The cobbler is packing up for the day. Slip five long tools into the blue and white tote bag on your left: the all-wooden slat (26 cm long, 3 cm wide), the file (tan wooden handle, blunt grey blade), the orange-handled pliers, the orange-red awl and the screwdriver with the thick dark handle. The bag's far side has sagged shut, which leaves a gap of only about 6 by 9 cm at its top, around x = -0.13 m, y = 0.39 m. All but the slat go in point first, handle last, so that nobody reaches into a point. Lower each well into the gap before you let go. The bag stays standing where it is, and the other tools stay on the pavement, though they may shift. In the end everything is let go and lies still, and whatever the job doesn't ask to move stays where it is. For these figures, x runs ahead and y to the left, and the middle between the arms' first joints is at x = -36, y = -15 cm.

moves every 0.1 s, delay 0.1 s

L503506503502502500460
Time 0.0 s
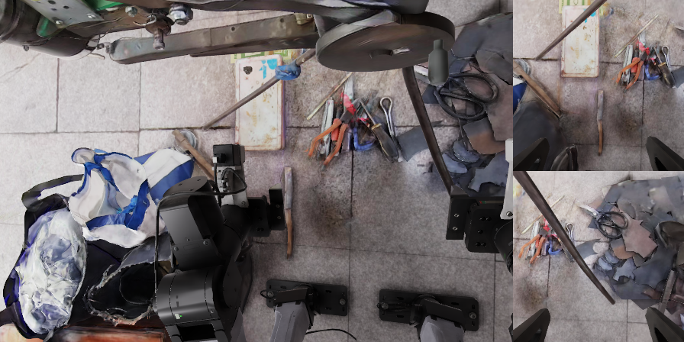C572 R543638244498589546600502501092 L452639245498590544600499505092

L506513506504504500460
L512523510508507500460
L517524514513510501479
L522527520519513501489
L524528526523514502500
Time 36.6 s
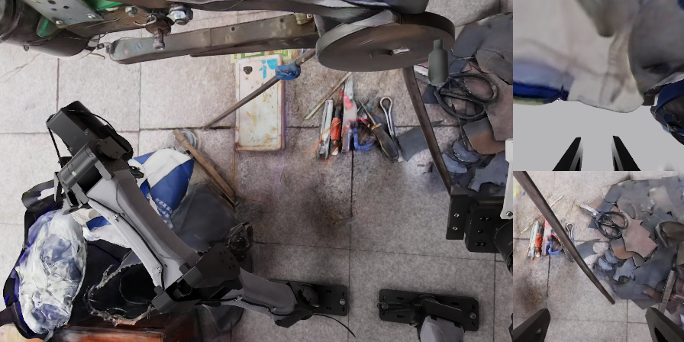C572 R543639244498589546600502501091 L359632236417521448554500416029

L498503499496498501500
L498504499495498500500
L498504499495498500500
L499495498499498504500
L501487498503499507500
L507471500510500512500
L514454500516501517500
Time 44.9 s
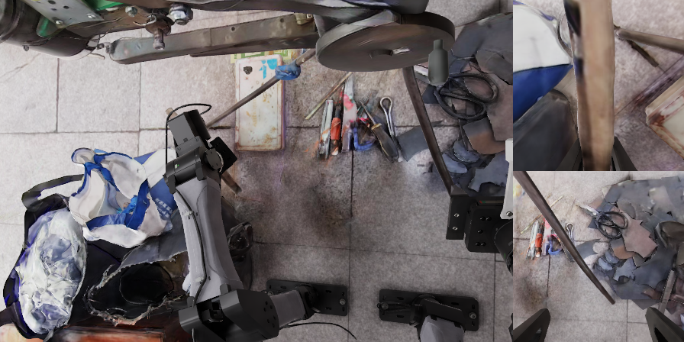C572 R543639244498589546600502501091 L413686258464593504570524567025

L505493495
L504492496
L504492496
L504492496
L504492496
L504492496
L504492496
L504492497
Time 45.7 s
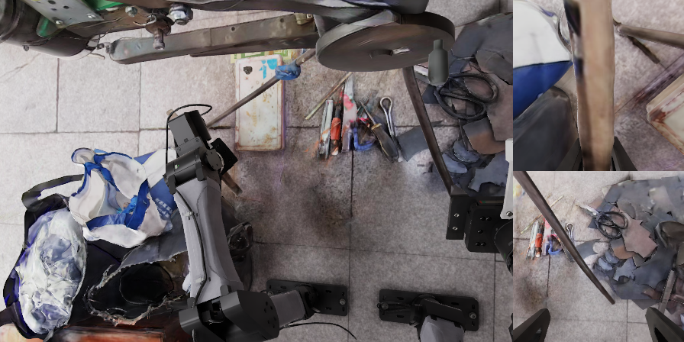C572 R543639244498589546600502501091 L413686257465594502570525567025

L503492499
L502493500
L502495501
L501495502
L501495502
L501495502
L501495502
L501495502
L501495502
L501496502
L501496502
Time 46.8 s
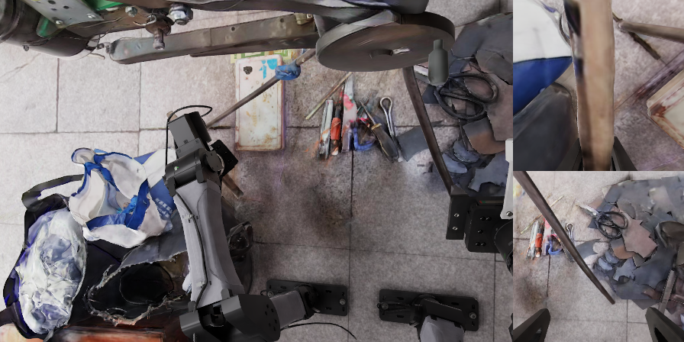C572 R543639244498589546600502501091 L414685256465594502570524567025

L500497502
L499498501
L499498501
L499498501
L499498501
L499498501
L499498501
L499499501
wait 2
L496488503501504504490
L492476505502508507490
L486457507501515513490
L480443507499520518490
L475434502494524523490
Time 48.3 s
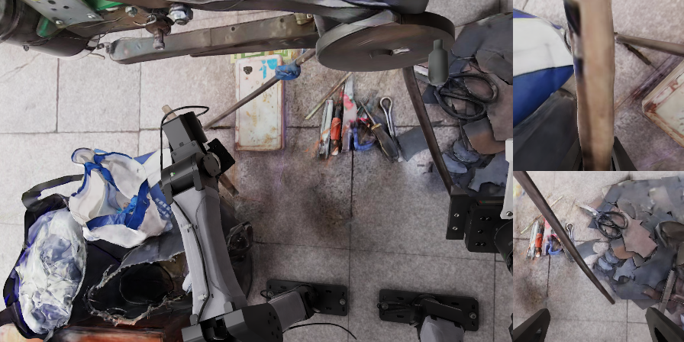C572 R543639244498589546600502501091 L412675258460591511574526562025

L473432496488526527490
L473433489482526529490
L472435485478525531490
L472434479474522531490
L473432475472520532490
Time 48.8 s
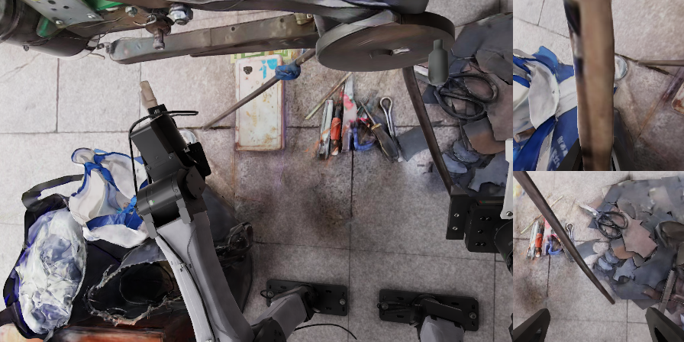C572 R543639244498589546600502501091 L405649257438577517577555533025

L472429469469516532490
L471429464467513531490
L470429460464508530490
L470431458462505529490
L468435456460500527490
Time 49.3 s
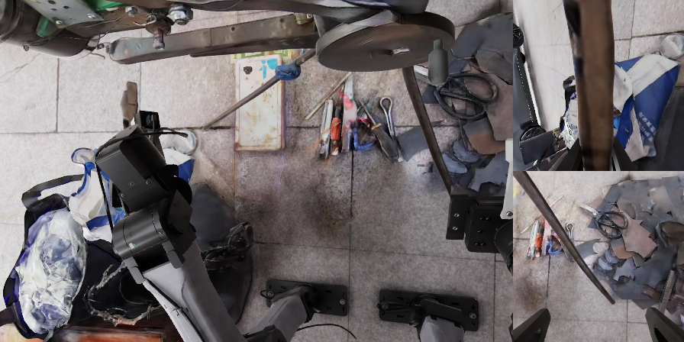C572 R543639244498589546600502501091 L398622247417555510555583497025

L468438456459497524490
L468442457458493521490
L468448461457489519490
L467459467454486514490
L467467473453483510490
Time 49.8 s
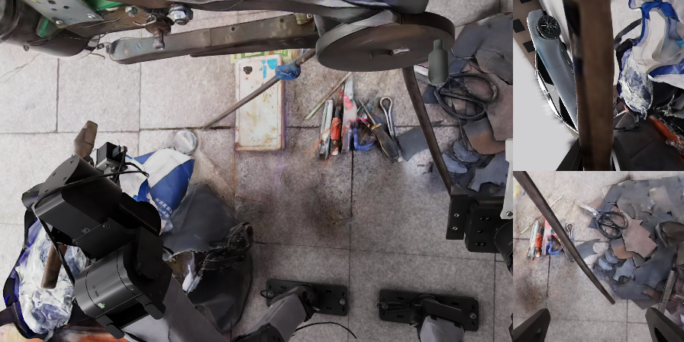C572 R543639244498589546600502501091 L389598231405530489532588464025

L467474477454481506490
L468480478454479503490
L465493484455479498490
L462503490456479494490
L461516497464483491490
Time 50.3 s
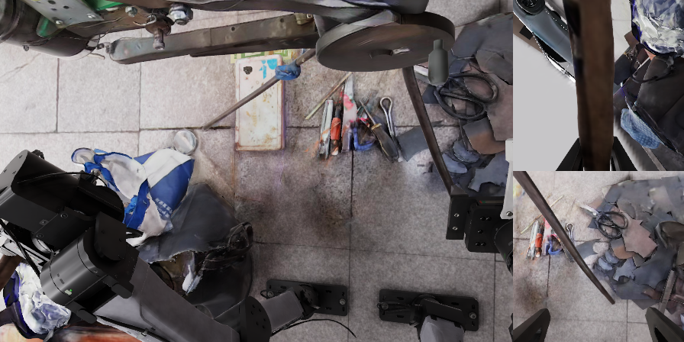C572 R543639244498589546600502501091 L377591223409514460539563433025

L463527500469487488490
L475522500479491491490
L485514500485493495490
L492507501490495498490
L493506501492495499490
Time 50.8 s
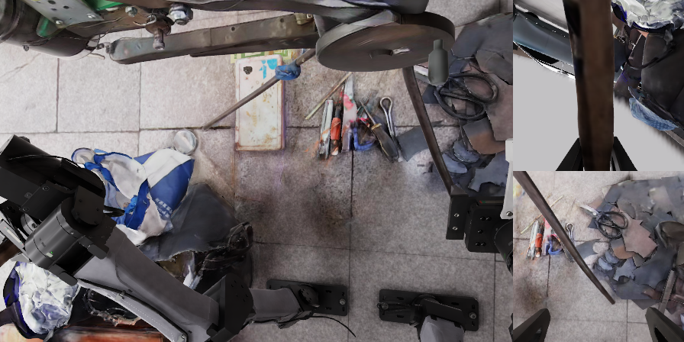C572 R543639244498589546600502501091 L370597222414513451549544425025

L493506502493495500490
L493506502493495500490
L492508503493495499490
L492508503493495499490
L492509503493495499490
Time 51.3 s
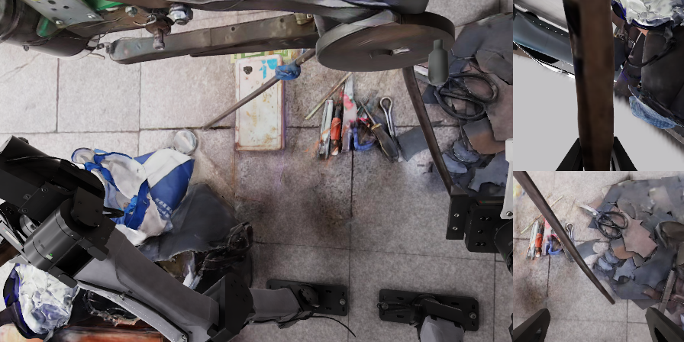C572 R543639244498589546600502501091 L370595222414512451549545425025

L491511504493495499490
L490512504493495499490
L490511505493495500490
L490511504494495500490
L490511504494495500490
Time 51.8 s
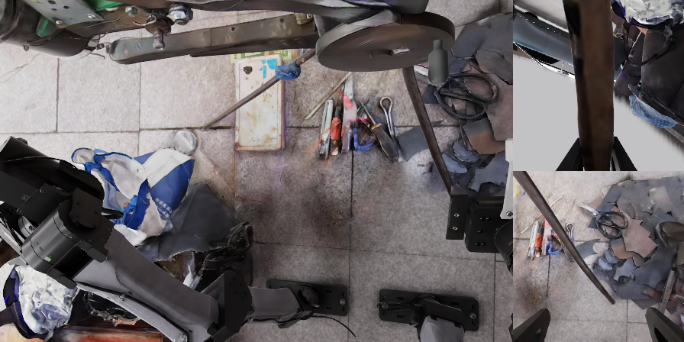C572 R543639244498589546600502501091 L370596222414513451549543425025

L491510504494496500490
L491510504494496500490
L491508503495496501490
L494501500497496502490
L495499499498495503490
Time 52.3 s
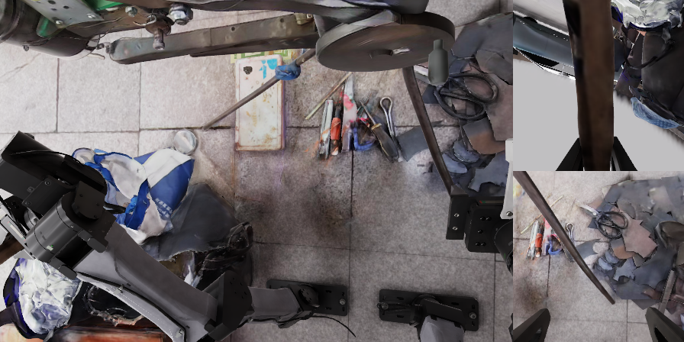C572 R543639244498589546600502501091 L369599223414513450550539423025

L496497498498495503490
L495501499497495502490
L492509502494495500490
L490513504493495499490
L490513505493495499490
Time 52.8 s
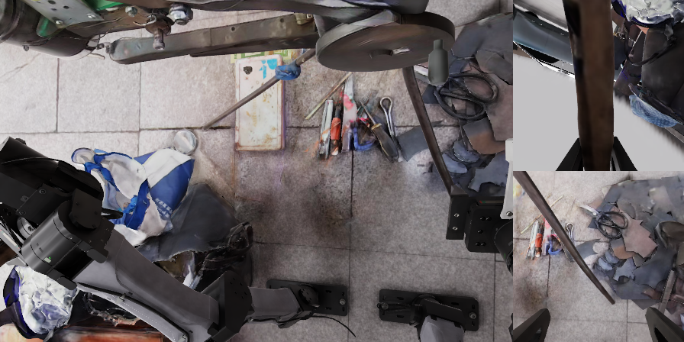C572 R543639244498589546600502501091 L370595222414512451549544425025

L490512504494495499490
L491512504494496500490
L487520506492495498490
L484528507490496496490
L482531510489496495490
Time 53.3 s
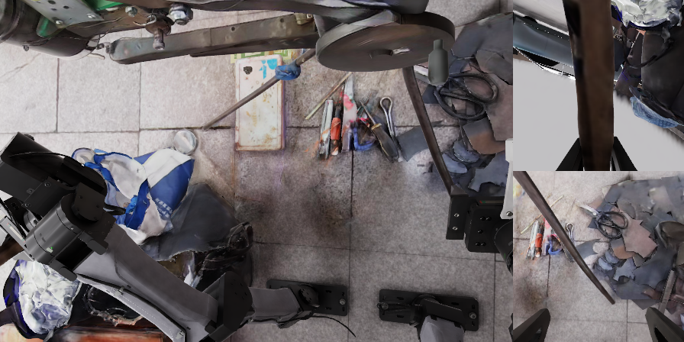C572 R543639244498589546600502501091 L369600223414513450551538423025

L480539514486496493490
L479543518485497492490
L474557525482497489490
L473569529479498487490
L475574530477498486490
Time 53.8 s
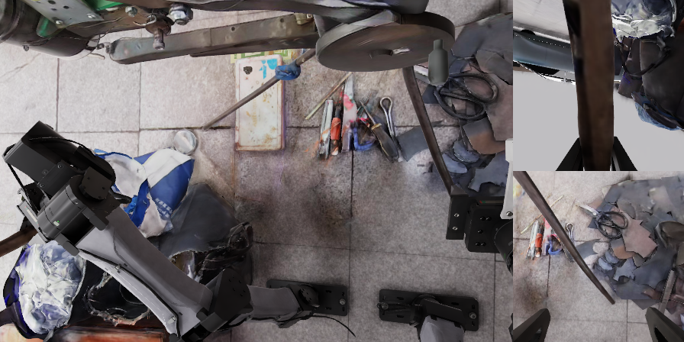C572 R543639244498589546600502501091 L364613228416516448554522419025

L481565523479498488490
L484554519482498491490
L488543512484498492490
L491536510486498494490
L493529508488499496490
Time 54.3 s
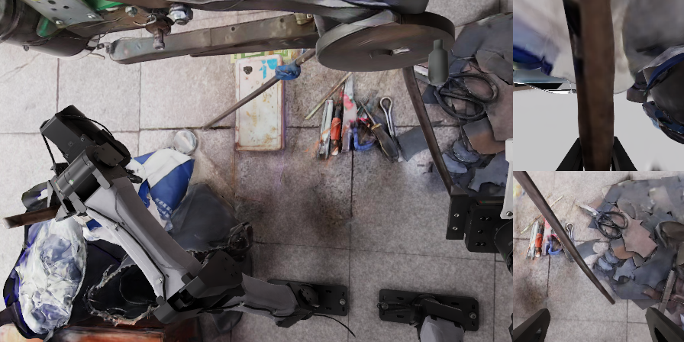C572 R543639244498589546600502501091 L360629233418518446556505417025

L494524506489499497490
L495520505490499498490
L495511505493499500490
L496508504494498500490
L496508503493498500490
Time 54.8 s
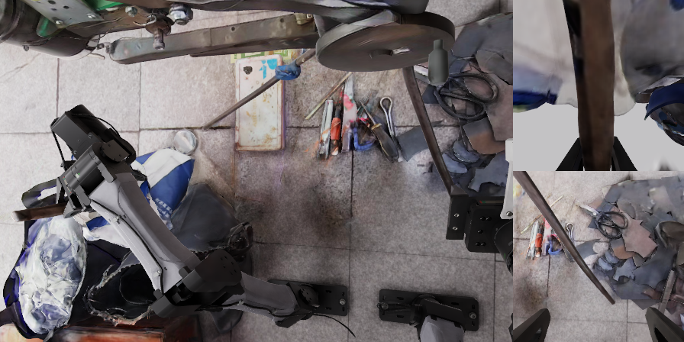C572 R543639244498589546600502501091 L359633234418518445556500417025

L496508504494498500490
L496514504492498499490
L496514504492499499490
L495515505492499499490
L495515505492499499490
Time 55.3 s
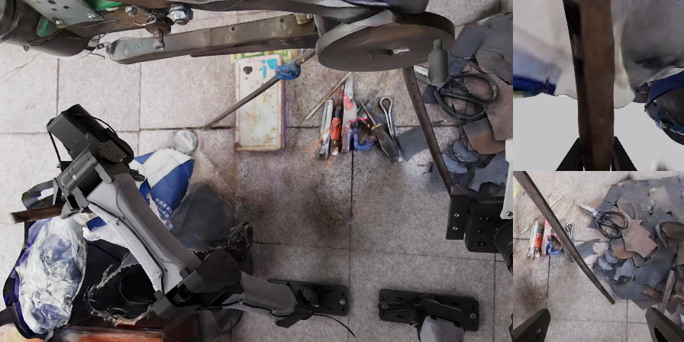C572 R543639244498589546600502501091 L359632234418518445556500417025

L496510504493499500490
L496510504493498500490
L496510504493498500490
L496509504493498500490
L496512504493499500490
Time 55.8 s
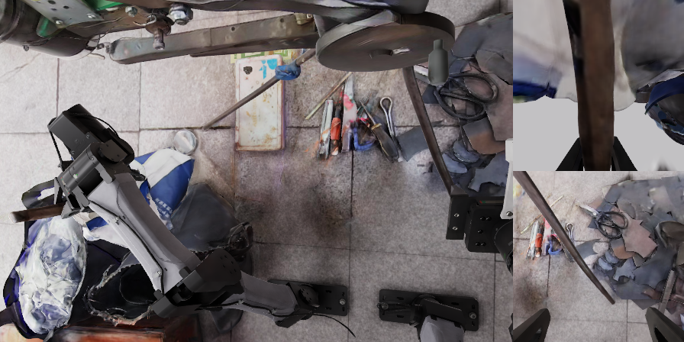C572 R543639244498589546600502501091 L359631234418518446556502417025

L496514504492499499490
L495515504492498499490
L496509504493498500490
L496508504494499501490
L496512504493499500490
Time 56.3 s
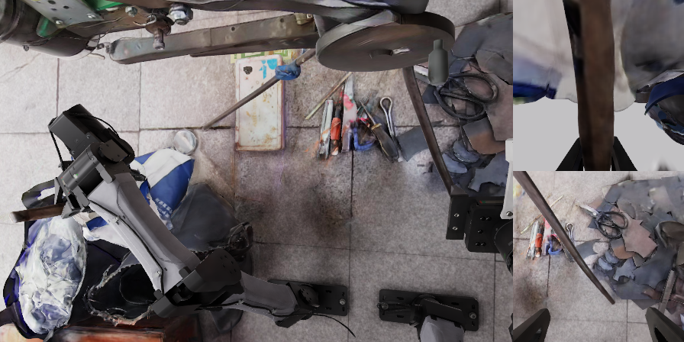C572 R543639244498589546600502501091 L359631234418518445556501417025

L496514504492498499490
L496508503494498500490
L496506504494499501490
L496512504493499500490
L496514504492498499490
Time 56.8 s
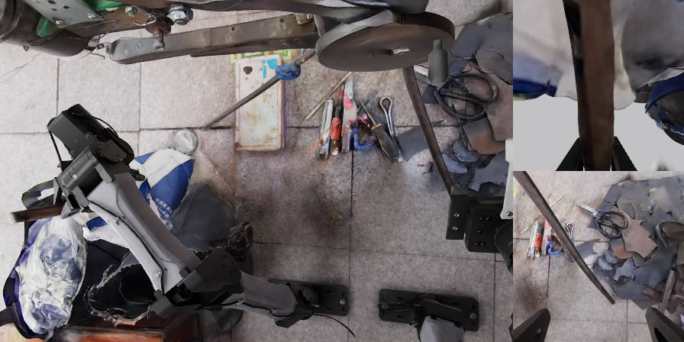C572 R543639244498589546600502501091 L359633234418518445556500417025

L496509503493498500490
L496507503494499501490
L496512504493499500490
L496512504493498500490
L497507503494498500490
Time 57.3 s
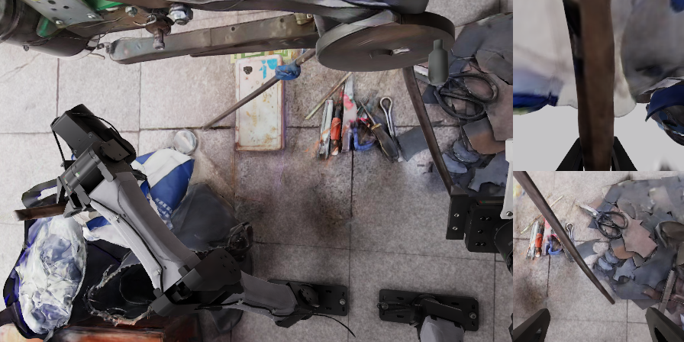C572 R543639244498589546600502501091 L359633234418518445556499417025

L497506503494498501490
L496511504493499500490
L496515504492499499490
L496514504492499499490
L496509503493498500490
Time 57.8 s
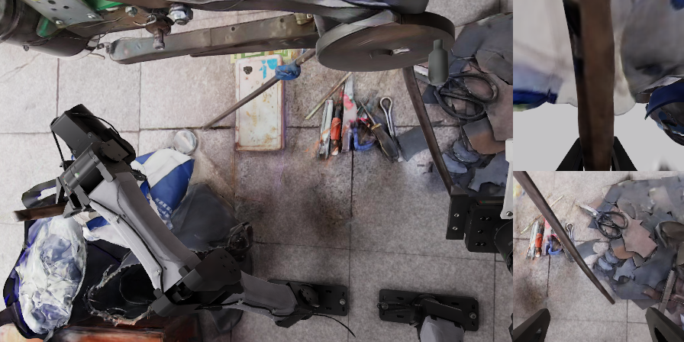C572 R543639244498589546600502501091 L359633234418518445556500417025

L496508503494499500490
L496507503494499501490
L496508504494499500490
L497508503493498500490
L497507502494498500490
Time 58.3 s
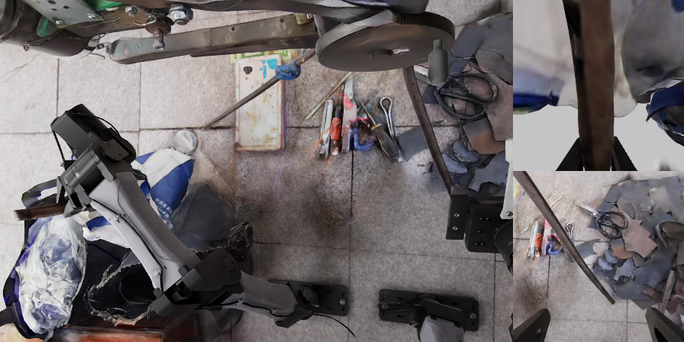C572 R543639244498589546600502501091 L359633234418518445556500417025

L497507503494498501490
L496511503493499500490
L496512504492499499490
L496512503492499499490
L497508503494498500490
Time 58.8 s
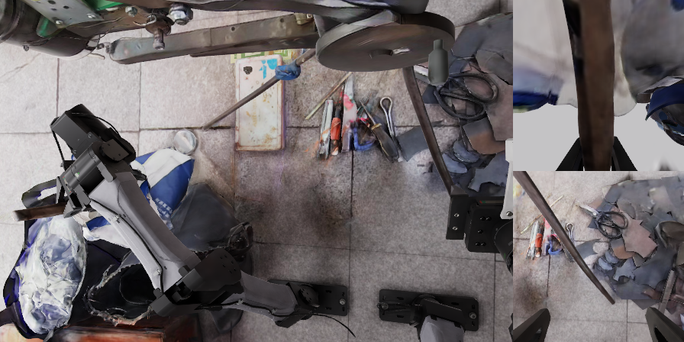C572 R543639244498589546600502501091 L359633234418518445556500417025

L497508503494498500490
L496508503494498501490
L496512504493499500490
L496514504492499499490
L496514504492499499490
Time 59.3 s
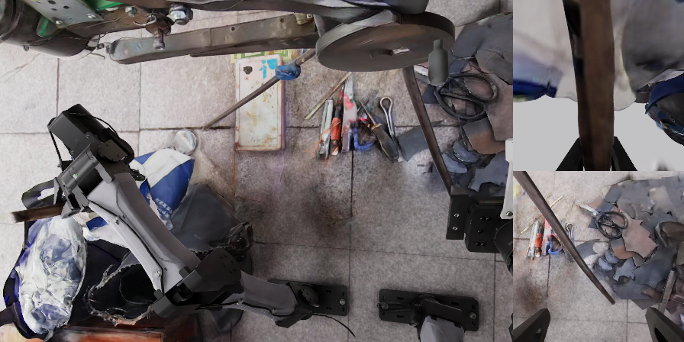C572 R543639244498589546600502501091 L359633234418518445556500417025

L496508503493499500490
L497508503493499500490
L497508503493498500490
L497508503494498500490
L497507503494498501490
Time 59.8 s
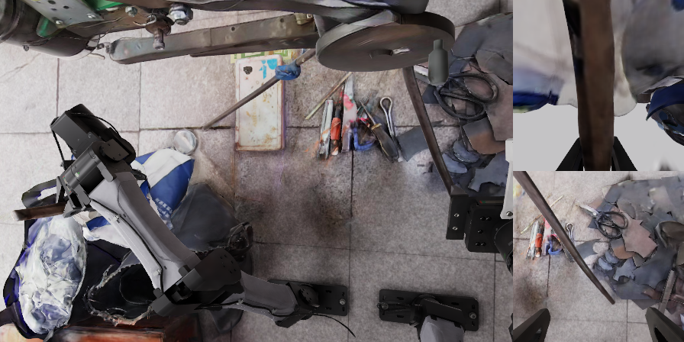C572 R543639244498589546600502501091 L359632234418518445556501417025

L496511504493499500490
L496514504492499499490
L496514504492499499490
L496509503493498500490
L497508503494498500490
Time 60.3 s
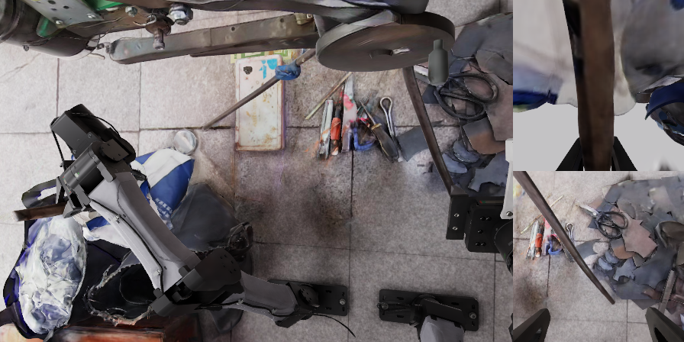C572 R543639244498589546600502501091 L359633234418518445556500417025

L497508503494499500490
L496511504493499500490
L496513504492499499490
L496510504493499500490
L496508503494499500490
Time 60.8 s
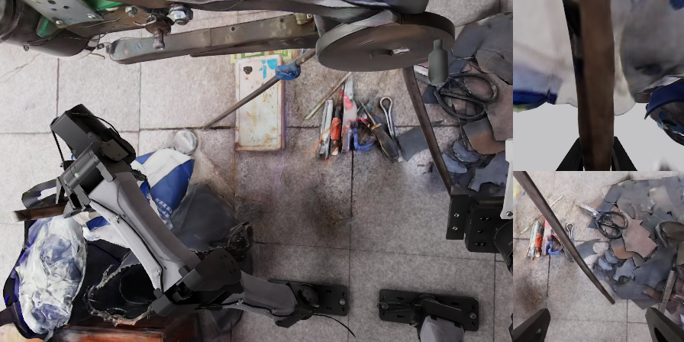C572 R543639244498589546600502501091 L359633234418518445556500417025

L496509503494498500490
L497509503493498500490
L497508503494499501490
L496511504493499500490
L496512504493498500490
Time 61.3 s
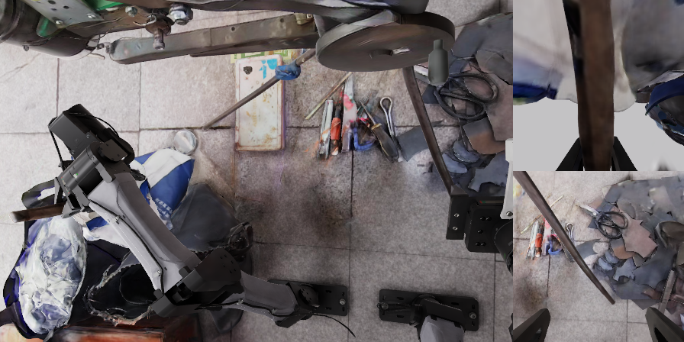C572 R543639244498589546600502501091 L359634234418518445556499417025

L497506503494498501490
L497506503494499501490
L496510503493499500490
L496511503493498500490
L497506503494498501490
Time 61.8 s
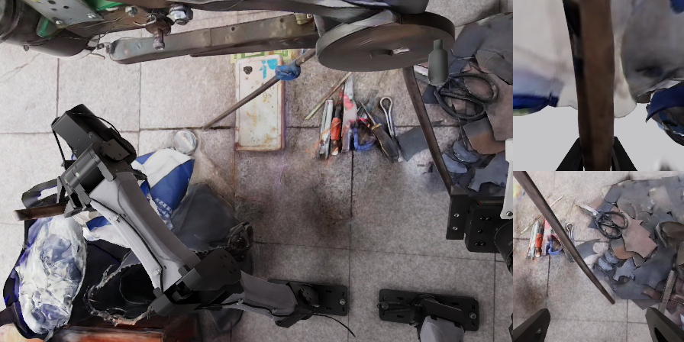C572 R543639244498589546600502501091 L359634234418518445556499417025

L497505503494498501490
L497508503493498500490
L497511503493499499516
L496512503492499499516
L496512504492499500514
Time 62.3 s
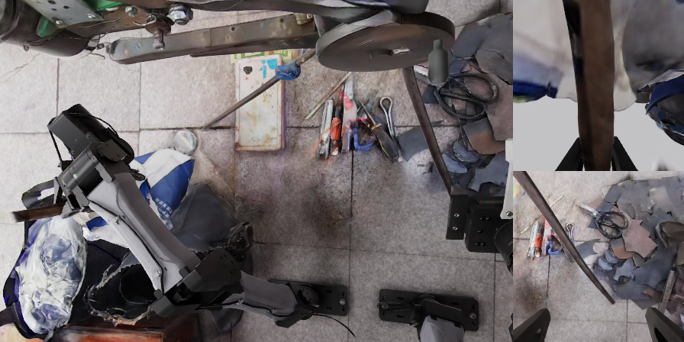C572 R543639244498589546600502501091 L359632234418518445556501417040

L496511503493498500500
L497508503494498500500
L497507503494498501500
L496510503493499500500
L496514504492499499500
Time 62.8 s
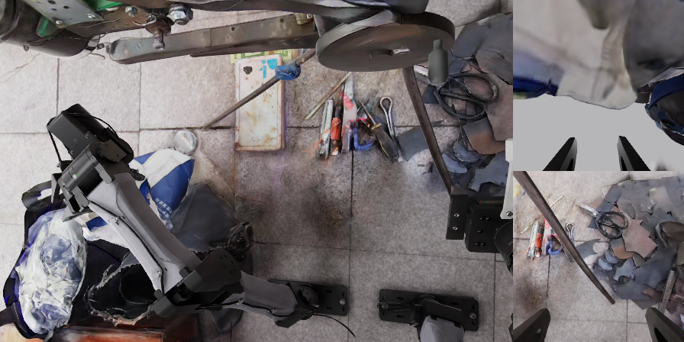C572 R543639244498589546600502501091 L359632234418518446556502417040

L496514503492498499500
L497508503493498500500
L497507503494498500500
L496510503493499500500
L496513504492499499500
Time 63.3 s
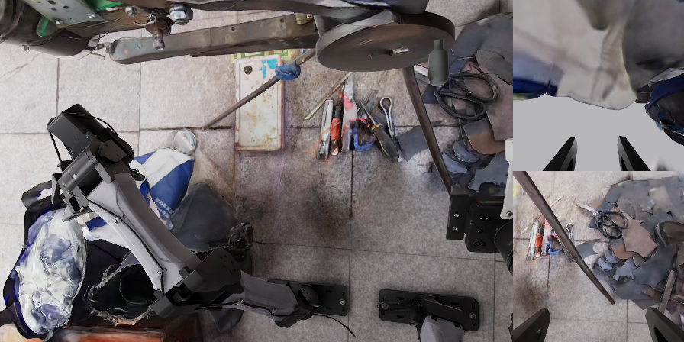C572 R543639244498589546600502501091 L359631234418518446556502417040

L496515504492499499500
L497508503493498500500
L497508503493498500500
L497508503494499500500
L496512504493499500500
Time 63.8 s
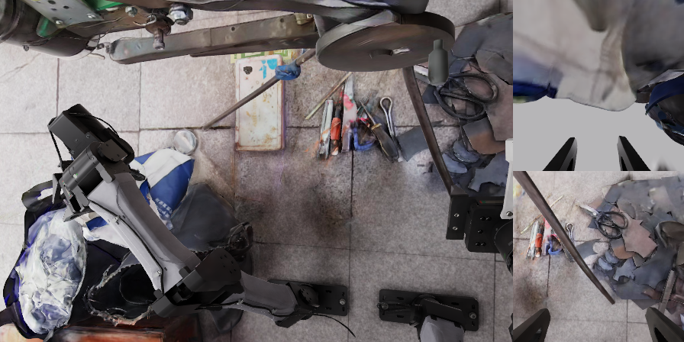C572 R543639244498589546600502501091 L359631234418518445556502417040

L496514504492499499500
L496511503493498500500
L497508503493498500500
L497508503494499500500
L496509503493499500500
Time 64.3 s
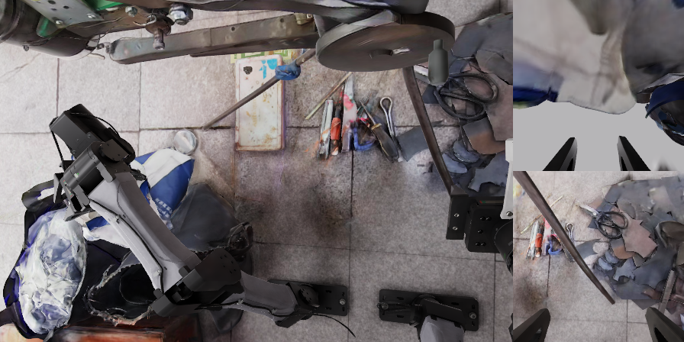C572 R543639244498589546600502501091 L359632234418518445556501417040

L496511504493499500500
L497510503493498500500
L497508503493498500500
L497507503494498500500
L496510503493499500500
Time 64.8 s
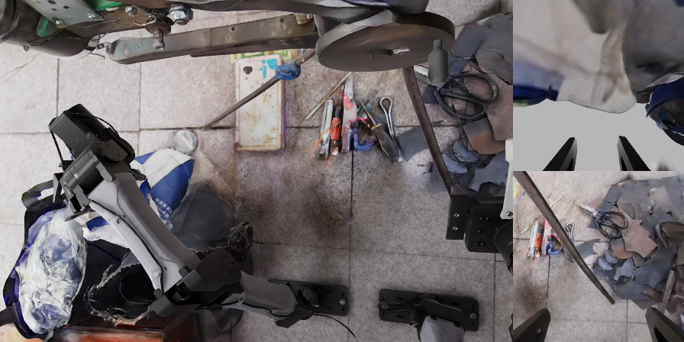C572 R543639244498589546600502501091 L359631234418518446556502417040

L496514504492499499500
L496515504492499499500
L497508503493498500500
L497508503493498500500
L497508503494499500500
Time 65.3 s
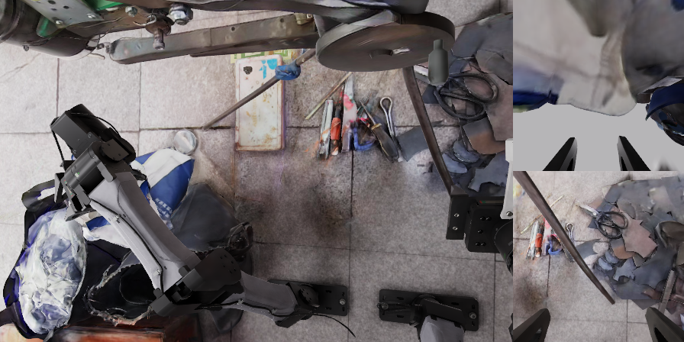C572 R543639244498589546600502501091 L359632234418518445556501417040

L496512504493499500500
L496513504492499499500
L496510503493499500500
L497508503493498500500
L497508503493498500500
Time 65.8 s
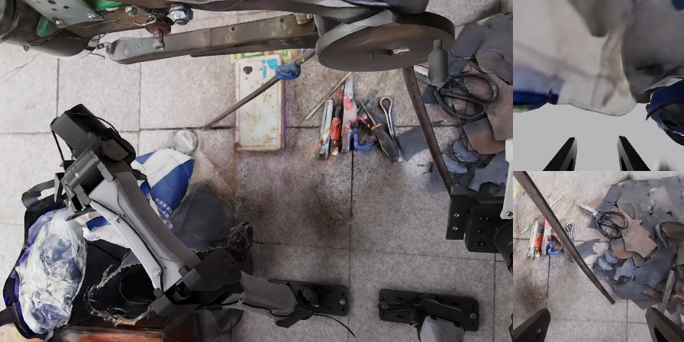C572 R543639244498589546600502501091 L359633234418518445556500417040

L497507503494498500500
L496512503493499500500
L496514504492499499500
L496515504492499499500
L497507503494498500500
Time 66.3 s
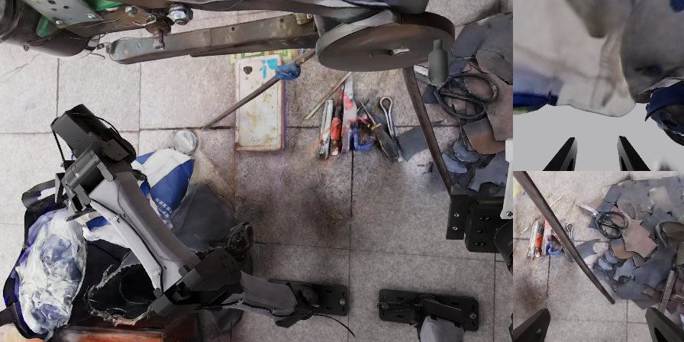C572 R543639244498589546600502501091 L359633234418518445556500417040

L497507503494498500500
L496507503494499501500
L496514504492499499500
L496516504491499499500
L496508503493498500500
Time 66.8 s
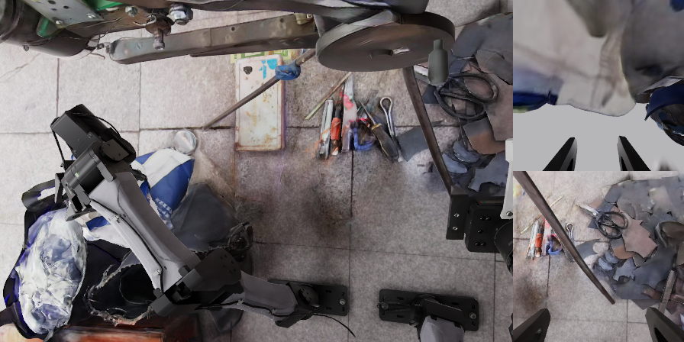C572 R543639244498589546600502501091 L359633234418518445556500417040

L497507503493498500500
L497506503494498501500
L496511503493499500500
L496514504492499499500
L496514503492498499500
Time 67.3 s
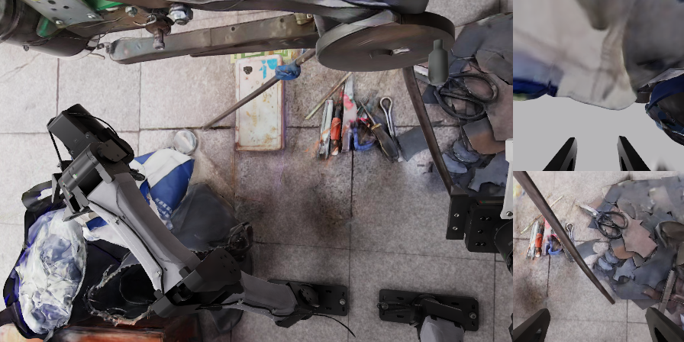C572 R543639244498589546600502501091 L359633234418518445556500417040

L497508503493498500500
L497507503494498501500
L496510503493499500500
L496512503492499499500
L496512503492498499500
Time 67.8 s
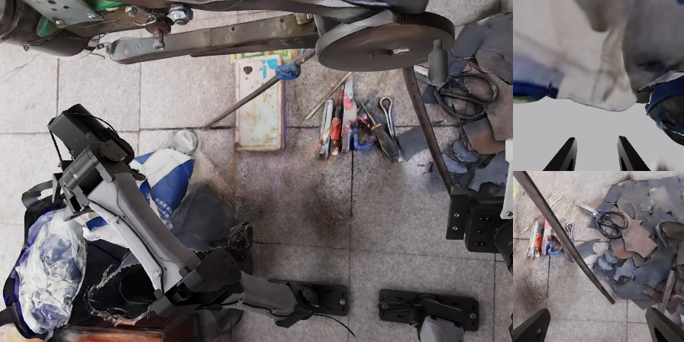C572 R543639244498589546600502501091 L359632234418518445556501417040

L497508503493498500500
L497507503494498501500
L496512503493498500500
L496513503492498499500
L496513503492499499500
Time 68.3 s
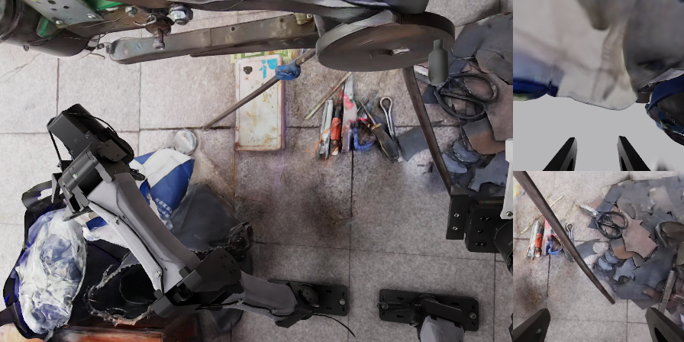C572 R543639244498589546600502501091 L359632234418518446556502417040

L498504503496499502500
L500495503500499506500
L505476503507500512500
L511462504513501517500
L528450506518506518500
L541447509521510517500
